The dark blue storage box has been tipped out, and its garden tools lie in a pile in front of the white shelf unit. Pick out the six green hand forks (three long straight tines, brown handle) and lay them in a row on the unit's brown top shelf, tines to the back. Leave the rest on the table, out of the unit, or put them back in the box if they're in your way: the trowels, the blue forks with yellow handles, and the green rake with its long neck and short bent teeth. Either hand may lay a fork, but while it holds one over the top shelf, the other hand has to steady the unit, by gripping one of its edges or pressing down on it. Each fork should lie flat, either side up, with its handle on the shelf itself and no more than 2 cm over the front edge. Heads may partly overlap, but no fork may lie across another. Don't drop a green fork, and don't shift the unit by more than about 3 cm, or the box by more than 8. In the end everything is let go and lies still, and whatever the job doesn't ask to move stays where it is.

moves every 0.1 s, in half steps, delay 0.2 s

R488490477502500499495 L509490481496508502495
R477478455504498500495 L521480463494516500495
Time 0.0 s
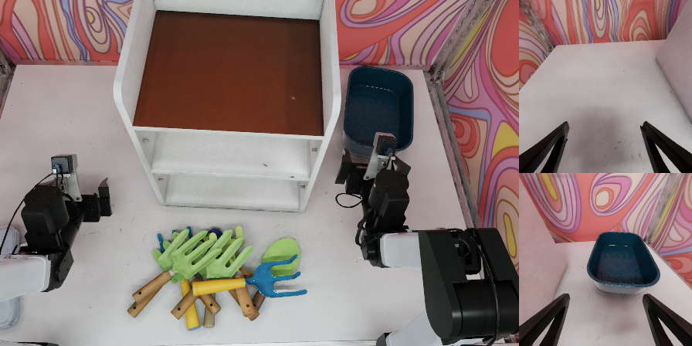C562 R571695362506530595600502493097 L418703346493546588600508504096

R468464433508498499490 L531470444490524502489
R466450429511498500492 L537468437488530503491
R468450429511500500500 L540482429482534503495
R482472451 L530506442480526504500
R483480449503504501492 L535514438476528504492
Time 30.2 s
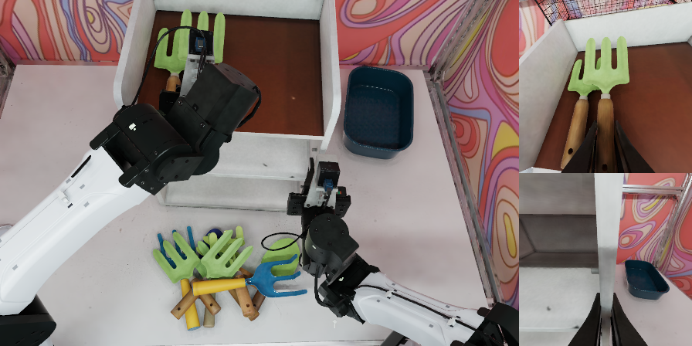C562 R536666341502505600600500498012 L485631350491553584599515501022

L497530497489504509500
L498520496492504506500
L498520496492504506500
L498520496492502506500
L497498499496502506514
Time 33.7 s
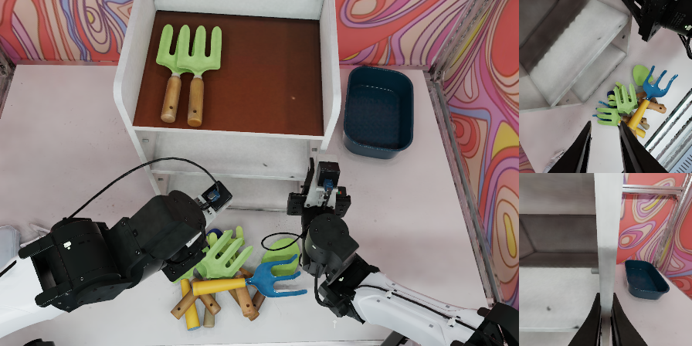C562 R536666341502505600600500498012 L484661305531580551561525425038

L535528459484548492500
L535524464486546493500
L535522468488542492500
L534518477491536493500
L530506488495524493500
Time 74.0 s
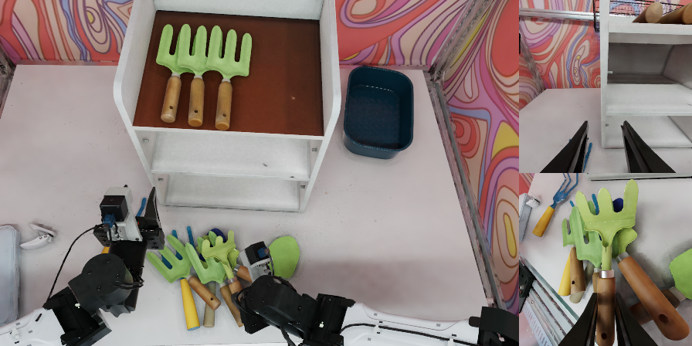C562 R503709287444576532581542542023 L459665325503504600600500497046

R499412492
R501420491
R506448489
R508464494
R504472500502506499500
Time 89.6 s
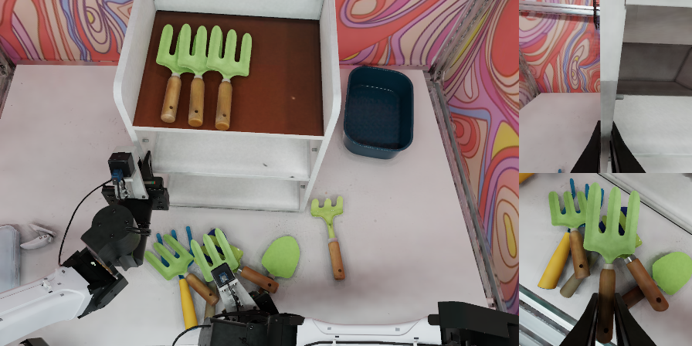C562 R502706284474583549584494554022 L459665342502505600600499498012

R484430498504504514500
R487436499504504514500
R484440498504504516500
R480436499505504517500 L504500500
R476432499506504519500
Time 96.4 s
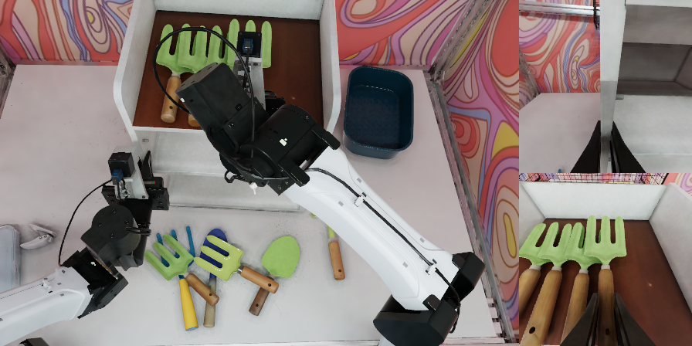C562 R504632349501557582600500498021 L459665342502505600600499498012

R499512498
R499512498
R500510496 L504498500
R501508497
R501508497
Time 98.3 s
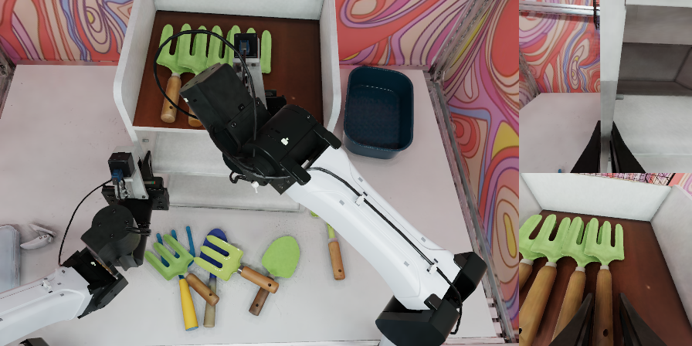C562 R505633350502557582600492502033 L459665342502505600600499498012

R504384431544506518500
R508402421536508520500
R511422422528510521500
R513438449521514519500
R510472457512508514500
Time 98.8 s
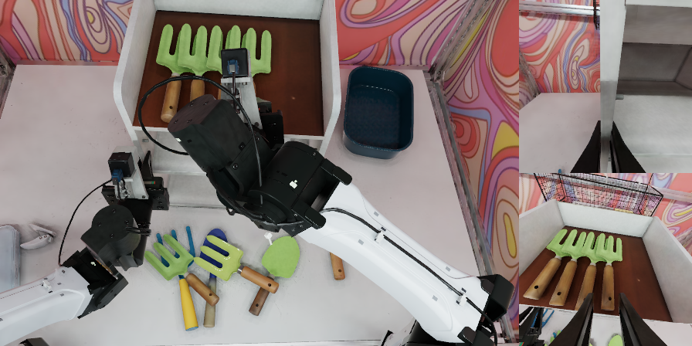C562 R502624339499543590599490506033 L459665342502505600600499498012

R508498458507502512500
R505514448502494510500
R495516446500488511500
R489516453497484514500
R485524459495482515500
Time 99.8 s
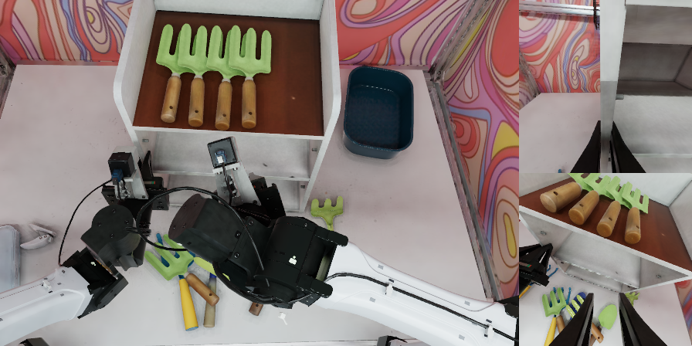C562 R502646318490557582594479526033 L459665342502505600600499498012

R456524462493476514500
R454526463493474514500
R452528463490474513500 L504500500
R451528464490474513500
R446526464491474515500
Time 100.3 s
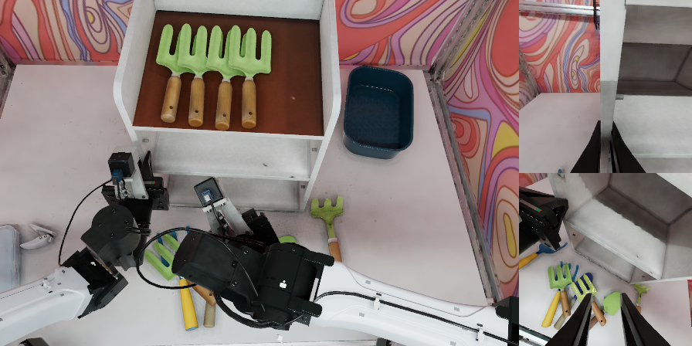C562 R499662308483568571586476544037 L459665342502505600600499498012

R443532463492474512500
R442532464492474512500
R438534465491474510500
R436540466490474508500
R437540468490474508500
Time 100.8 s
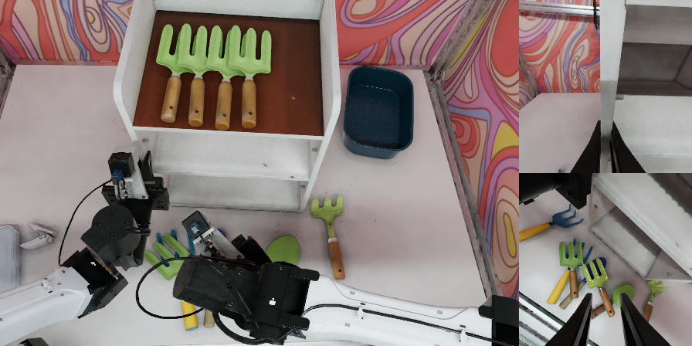C562 R496675299477577559576477561037 L459665342502505600600499498012

R443522478495480513500
R446510484495484515500 L504500500
R445502488498486516500
R445504488498488516500
R450504488499488513500 L504500500
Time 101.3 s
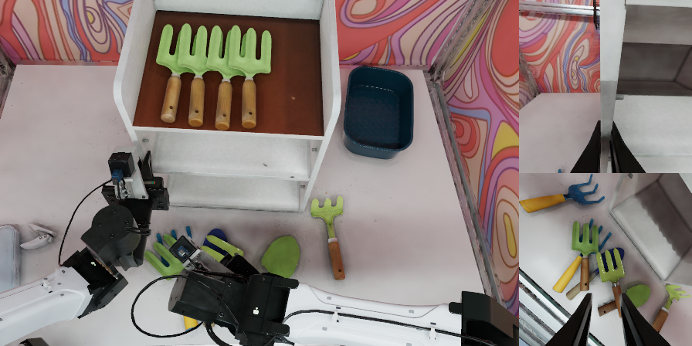C562 R493687293475584548566479572037 L459665342502505600600499498012

R453498491500490515500
R455492495502492514500
R455490497502494516500
R456490499502494516500
R456492499502494516500 L504498500
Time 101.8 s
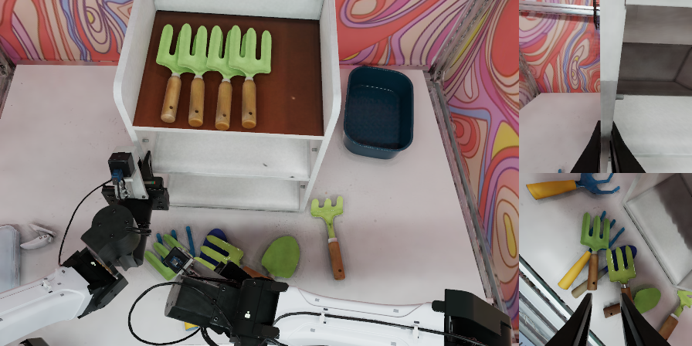C562 R491692289474587542560481577037 L459665342502505600600499498012

R456490499502494514500
R457486501504496516500
R458480504505498517500
R459474506505500517500
R462474507507500517500
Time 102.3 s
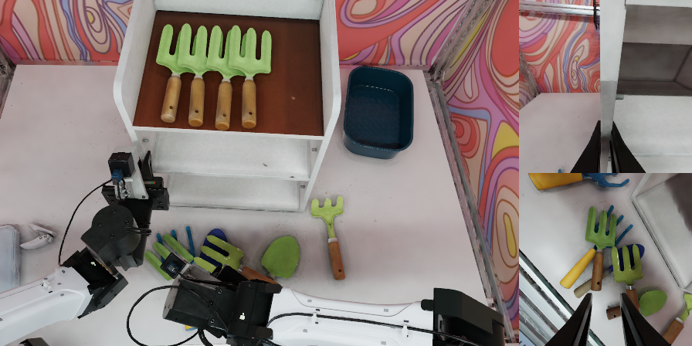C562 R490695288474588539557481580037 L459665342502505600600499498012

R463474509507500517500
R463474509507500517500
R465474510507500517500
R471476508505502513500
R479480507504502509500
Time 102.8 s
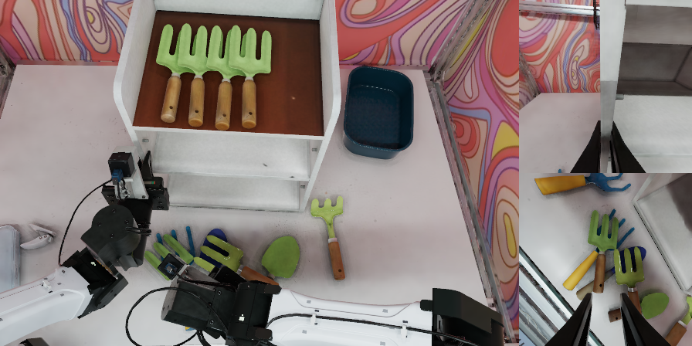C562 R488695288471587539557483580037 L459665342502505600600499498012

R487486505505502507500 L504500500
R496492506
R502498504
R505500502
R504500500
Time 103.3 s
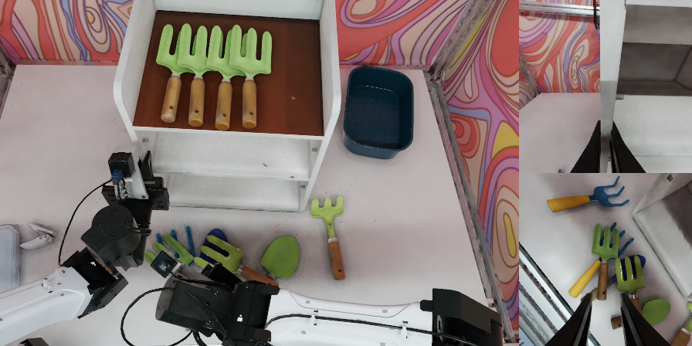C562 R484692289467585541558484580037 L459665342502505600600499498012

hold
L504500500
L504498500
L504500500
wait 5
L504498500
hold
R501524502491504504500
R500544504483508507500
R497570508475512513500
R488586512469514519500
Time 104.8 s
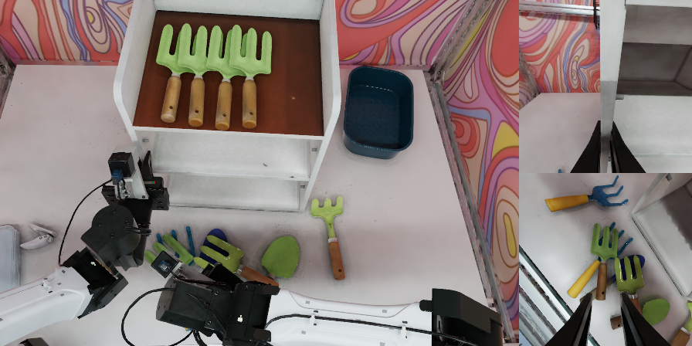C562 R485693289467585541559484579037 L459665342502505600600499498012

R482580508471512519500
R473572503476508516500
R466556501483504516500
R467550505488502514500
R476550505491500510500
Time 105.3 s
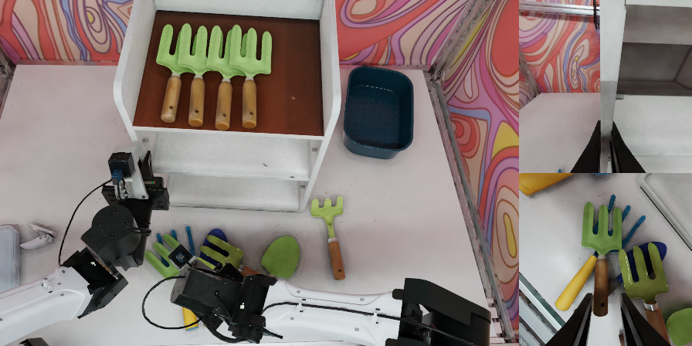C562 R486707290466588532566498576037 L459665342502505600600499498012

R482536503495500509500 L504498500
R486522502496500506500 L504500500
R486512502496500506495
R489512500495500504495
R491512499494500502492
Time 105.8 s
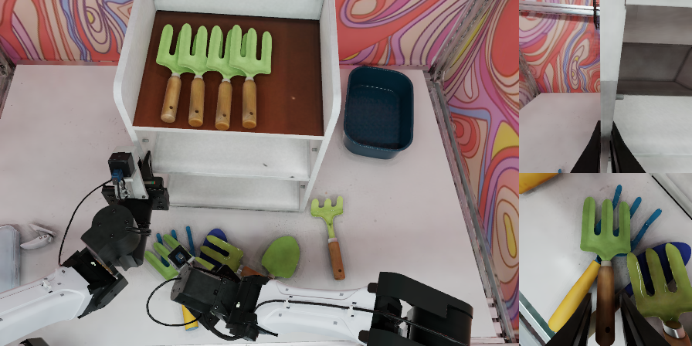C562 R484712291463588531566502575037 L459665342502505600600499498012

R494514500494500502492 L504500500
R496512500496500502492
R496506502498500501492
R497502499498500501492
R499502498498498501492 L504500500
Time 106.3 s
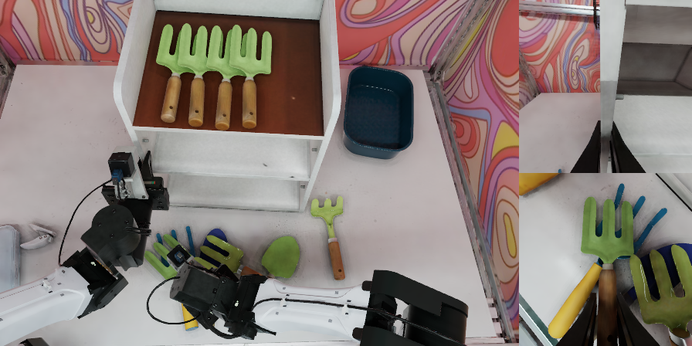C562 R483714291462588529566504575024 L459665342502505600600499498012

R500502500500500500495
R500502500500500500495 L504500500
R502486499499500498506
R502468499
R507440495
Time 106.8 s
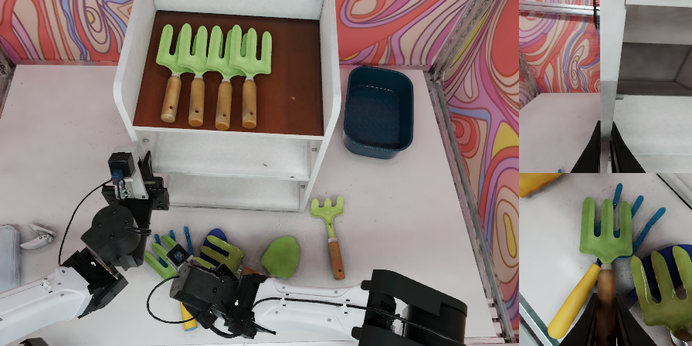C562 R482714291461587529566505575022 L459665342502505600600499498012

R511414491
R511404491
R508404492
R508430494 L504500500
R508452494
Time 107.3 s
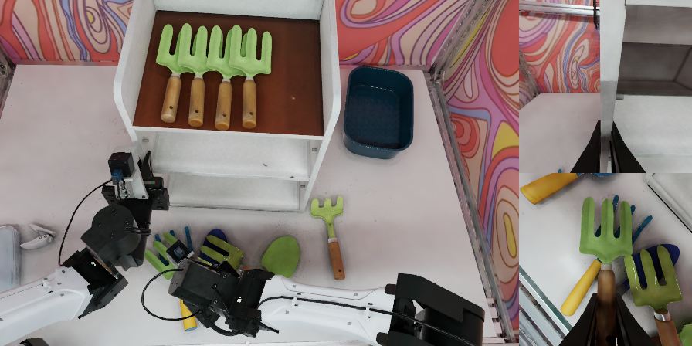C562 R484705290462588528567505574022 L459665342502505600600499498012

R507466495 L504498500
R501468497 L504500500
R495464498505498507500
R491462499506498508500
R489462500506498508500
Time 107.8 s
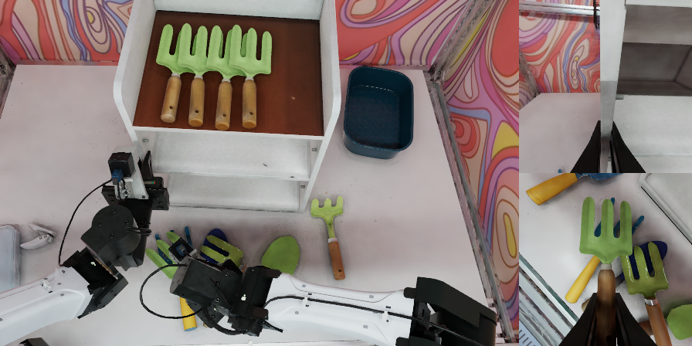C562 R486702290465590527567504574022 L459665342502505600600499498012

R490468502505500507500 L504500500
R493480503
R499494503
R503502503
R503502503
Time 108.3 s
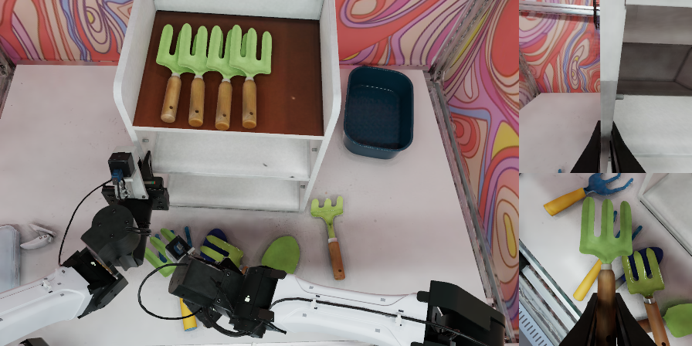C562 R485698289461588528566505575022 L459665342502505600600499498012

hold
L504500500
L504498500
hold
hold
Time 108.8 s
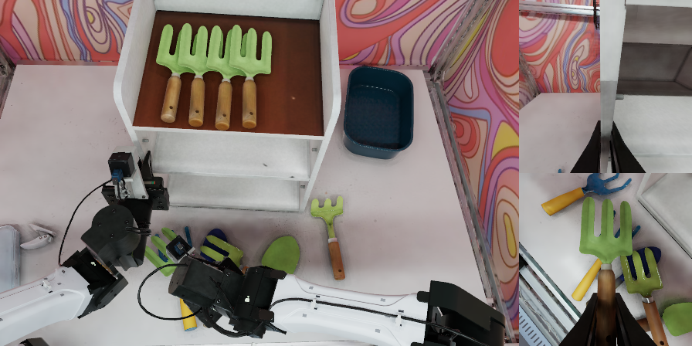C562 R485698290462588529567504574022 L459665342502505600600499498012

hold
R516480496504500500508 L504500500
R532458493509502501500
R557424487516502502500
R578406485522504500500
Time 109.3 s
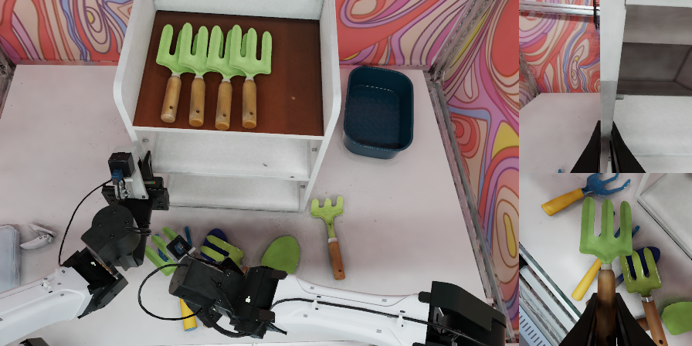C562 R485696290461587530567504574022 L459665342502505600600499498012

R594406483522506495500
R602412484524508490500
R602416486522508486500
R598406490525510487500
R597398494527512491500
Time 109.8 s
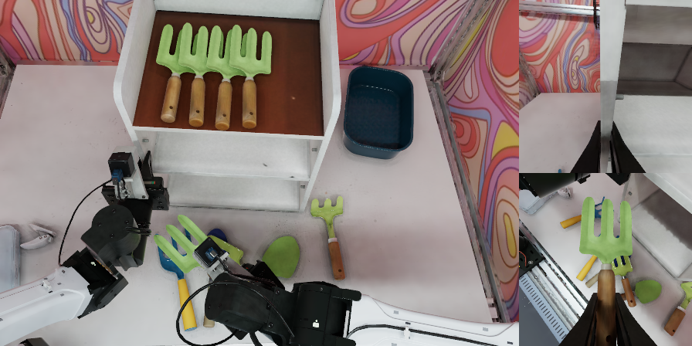C562 R498674285456580542567498574022 L459665342502505600600499498012

R598398496527512491500
R600400506527516491500
R599398513526520489500 L504500500
R594398533524526490500
R587398548523530493500
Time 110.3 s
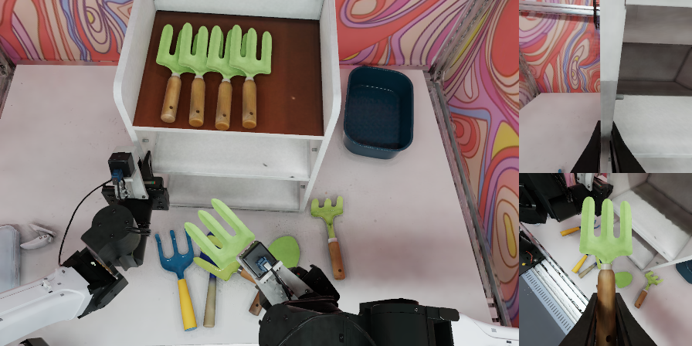C562 R514651282456571555570489571022 L459665342502505600600499498012

R572412579519540494500 L504500500
R555424601515546494500
R527450606508544494500
R497474597501532493500 L504500500
R478490587496524495500
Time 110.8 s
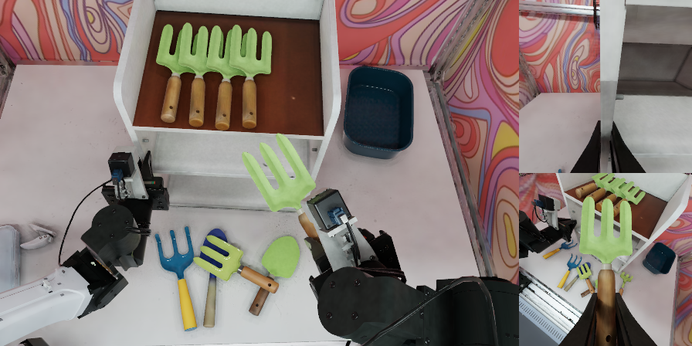C562 R528629294467562571586488549022 L459665342502505600600499498012

R466492585494520502500
R458494587493520509500 L504500500
R458494587492520512500 L504500500
R462496561495512509500
R463500563494514511500
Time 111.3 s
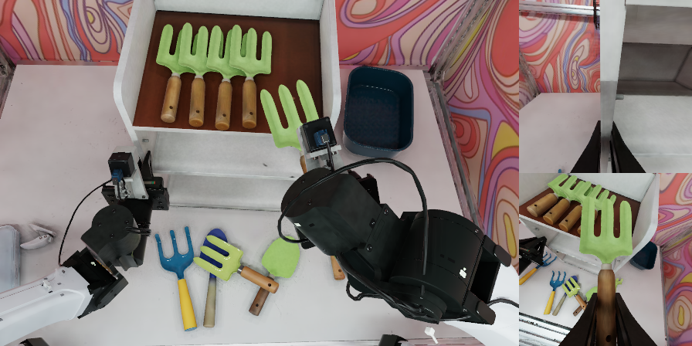C562 R526627313486565575595487529022 L459665342502505600600499498012

R466502568492518512500
R462500587491526515500
R468508565491520510500 L504500500
R471516562490518508500 L504498500
R477514564489522509500
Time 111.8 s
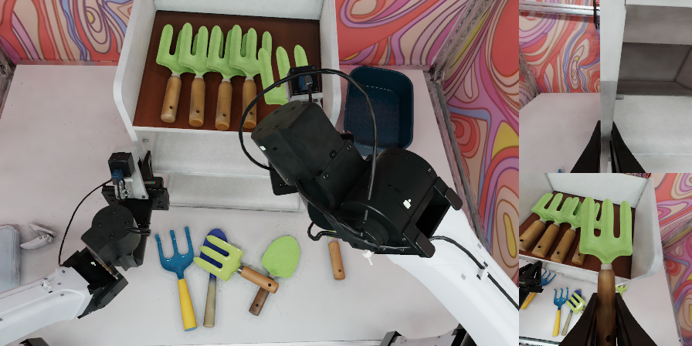C562 R520625327492566575599494516022 L459665342502505600600499498012

R475506582489528511500
R478516561488520507500
R486544549486514502500
R496554536487508499500 L504500500
R496548543490508502500
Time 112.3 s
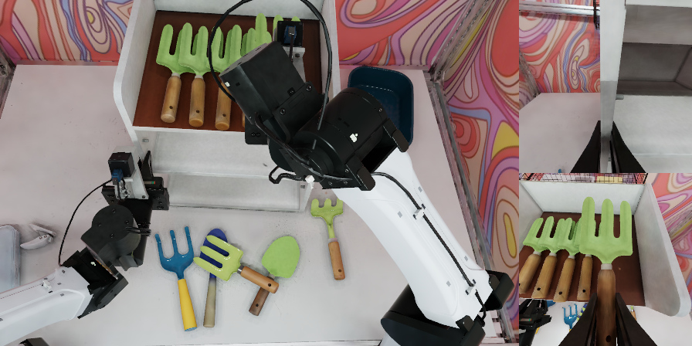C562 R515624340498567574600501502022 L459665342502505600600499498012

R491548545492506501500
R483546542494504500500
R481548534494502500500
R484546524
R487544521
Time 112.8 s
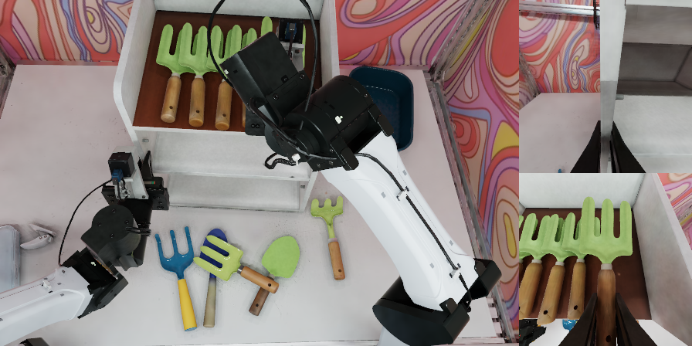C562 R516629345501570572600501497022 L459665342502505600600499498012

R490536517
R494524516
R496518512 L504500500
R500514511 L504500500
R499514509 L504500500
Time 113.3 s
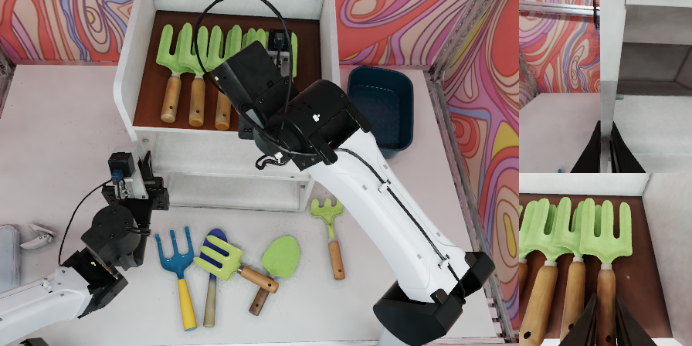C562 R514635347503572570600499497022 L459665342502505600600499498012

R499514509 L504500500
R499514507
R500514504
R500514504
R500514504
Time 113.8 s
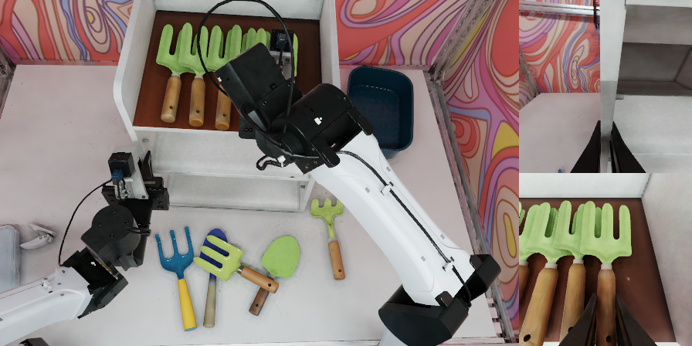C562 R514636348502570571600501497022 L459665342502505600600499498012

R499514503
R500514500
R499512498
R499512498 L504500500
R500500500497500497514
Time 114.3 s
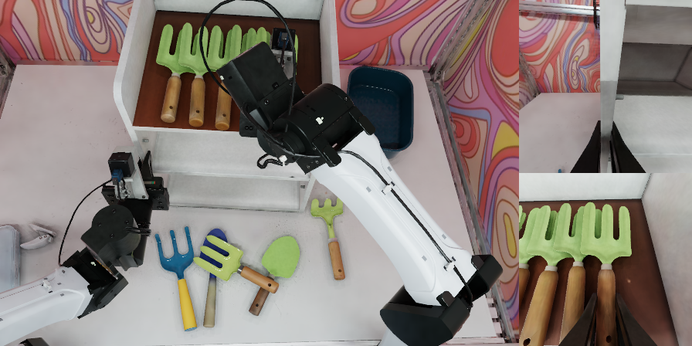C562 R514636349501570571600503496022 L459665342502505600600499498012

R501486502498500496511
R500468506507500497507
R499452513516500498500
R502438516527500497500
R502426521533500497500
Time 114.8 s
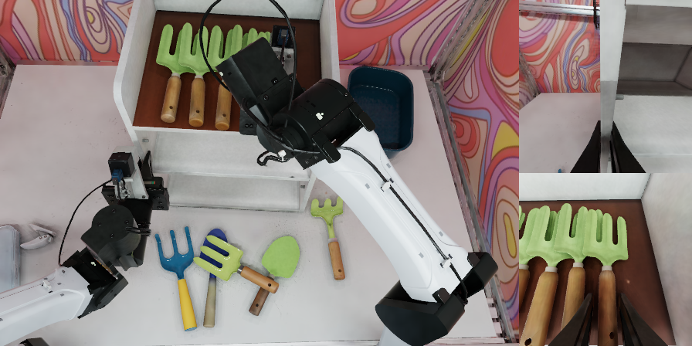C562 R514635349501571571600502496034 L459665342502505600600499498012

R500416496540502497500
R502410469543502499500
R504420436535502501500
R506430420528504504500
R508446419521506504500
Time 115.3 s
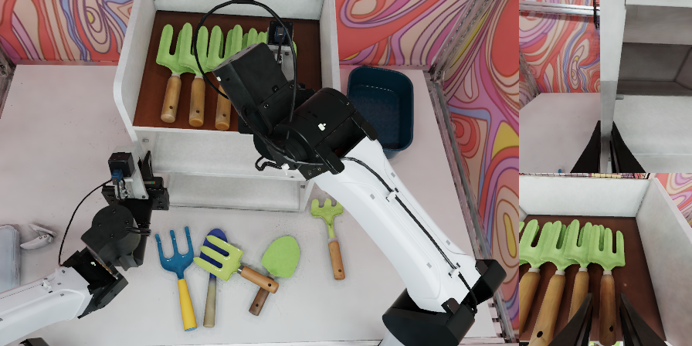C562 R514629348502562578600499498034 L459665342502505600600499498012

R509486423513500501500
R512518426505494496500 L504498500
R513524438503490497500
R506524452504484500500
R498532460503476501500
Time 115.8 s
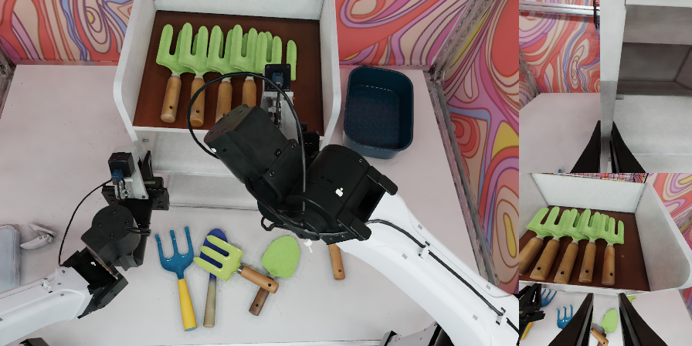C562 R514629331499559581600495505034 L459665342502505600600499498012

R492528471503474501500 L504500500
R483530470501468502500
R476534469501464502500
R477530471501466502500
R476532469500464500500
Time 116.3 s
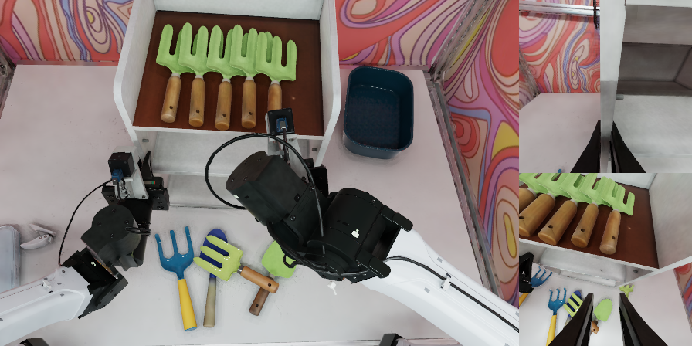C562 R517642322492564577598491518034 L459665342502505600600499498012

R475536467500462500500
R476532469500464500500
R475534467498462501500 L504498500
R473536466498460501500
R476532469498464501500
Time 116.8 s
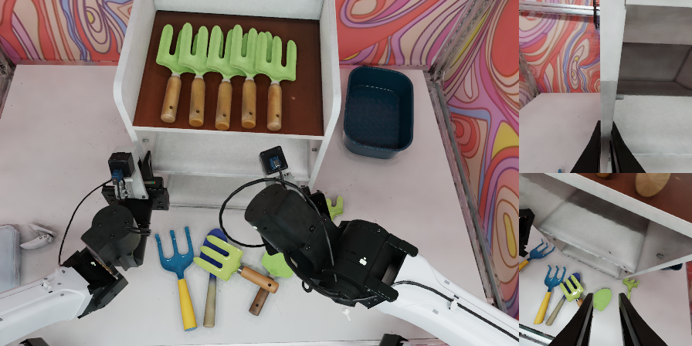C562 R517655315481570569592487538034 L459665342502505600600499498012

R478536468498464501505
R475538467498462501505
R477534471501464502500
R476536469500462500500 L504500500
R474540469498460501500
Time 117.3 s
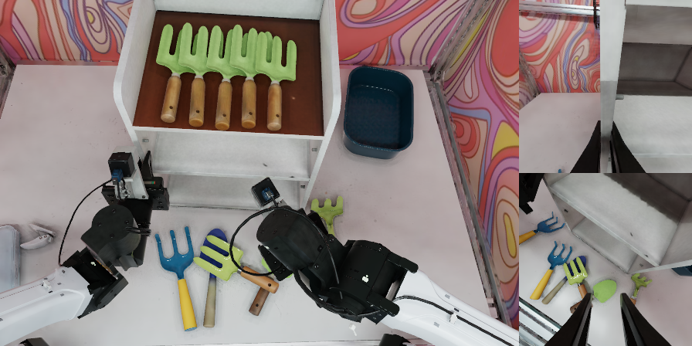C562 R517669308472576558581487557038 L459665342502505600600499498012

R476532473498464501500
R477536471498464501500
R475532471499464503500
R478534472499466503500
R478514483502474506500
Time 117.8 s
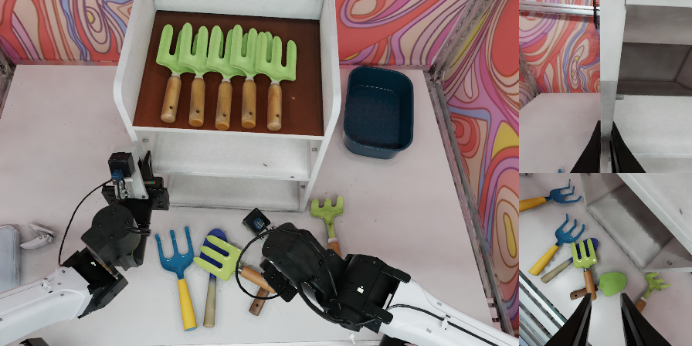C562 R517681301465582546567487573038 L459665342502505600600499498012

R476506488505476507500 L504498500
R477502492505480507500
R479504491504480505500
R482504492502482506500 L504498500
R482500494502484506500
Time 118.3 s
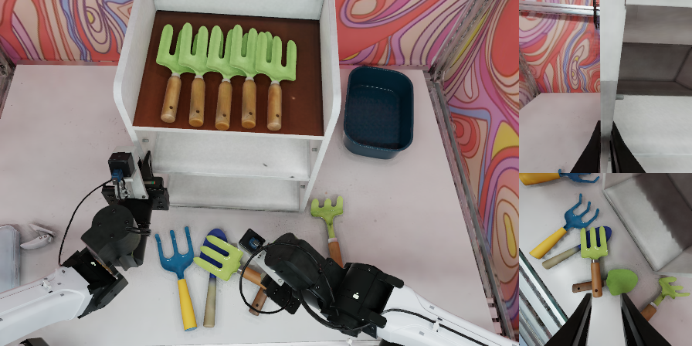C562 R517689296462584538556488582038 L459665342502505600600499498012

R483500496504486505500
R483498496504488505500
R483500496504488505500
R483500496504488505500
R482494499504490505500
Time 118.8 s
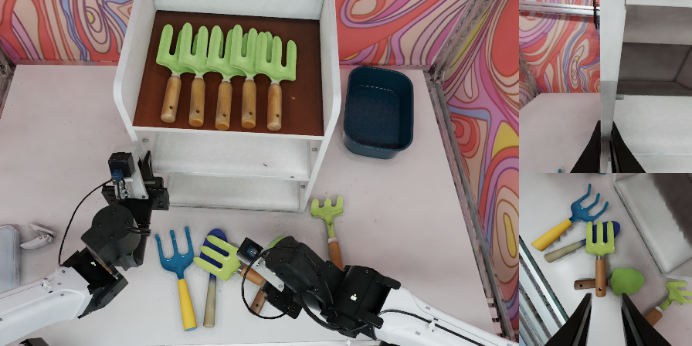C562 R517693294461586534550489586038 L459665342502505600600499498012

R483490501505492507500
R482486503505494507500
R484486504505496507500
R484486504505496507500
R484486504505496507500
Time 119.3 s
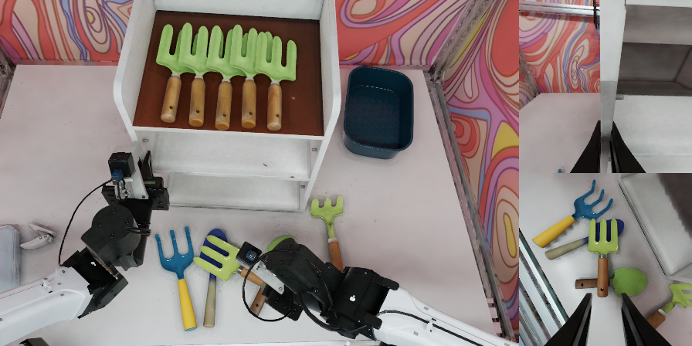C562 R517694293460586532547489587038 L459665342502505600600499498012

R486488504504496505500 L504500500
R491490504
R493492503
R494492502
R496494502 L504500500
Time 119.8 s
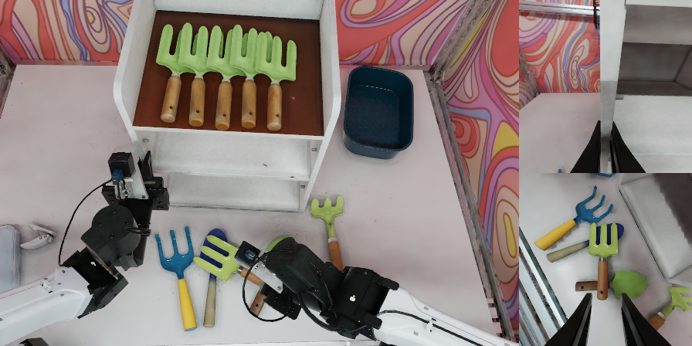C562 R515694294458585533546489588038 L459665342502505600600499498012

R496494502
R496494502 L504500500
R496494502 L504498500
R498496501
hold
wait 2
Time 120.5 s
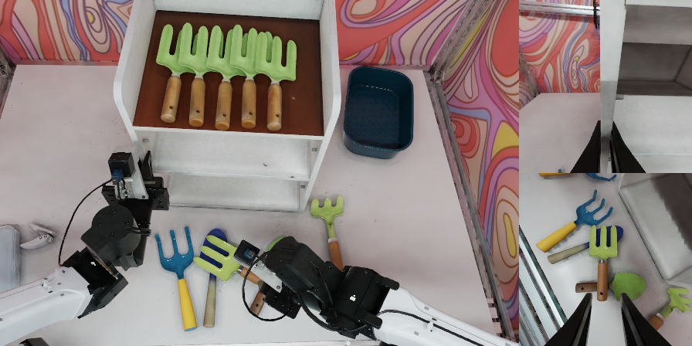C562 R515693294457584533546489588038 L459665342502505600600499498012

R496520502503500497500
R491538504507500495500
R488566507511500491500
R489590511516502487500
R497572514515504489500
R495552519514504496500
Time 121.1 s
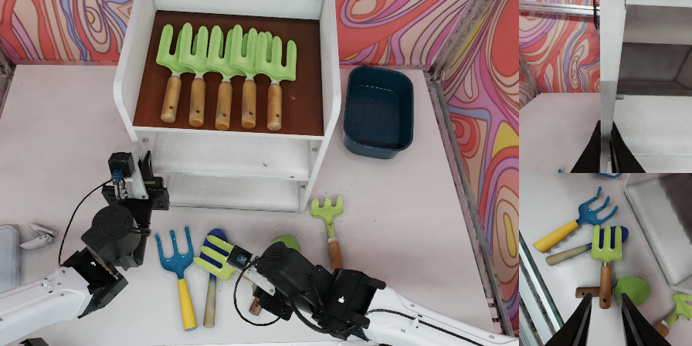C562 R512698293459585533544486589038 L459665342502505600600499498012

R495534524512506502500 L504500500
R495538519510506502500
R502546514506504500500 L504500500
R506534510506504498500
R508518510504504498500
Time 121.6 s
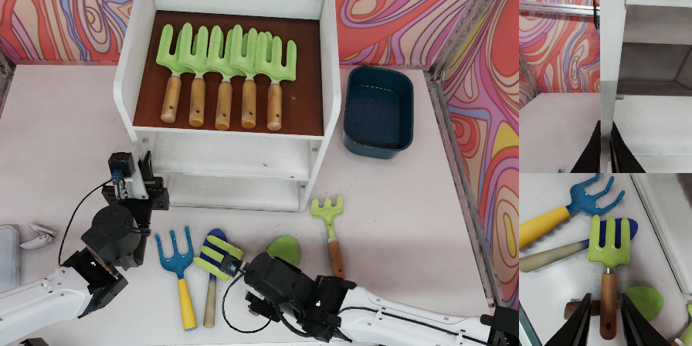C562 R510708295461584537543481588038 L459665342502505600600499498012

R509510507504504498495
R513510505504504498495
R514512503503504497492
R517512504502504495492
R516512502502502495492
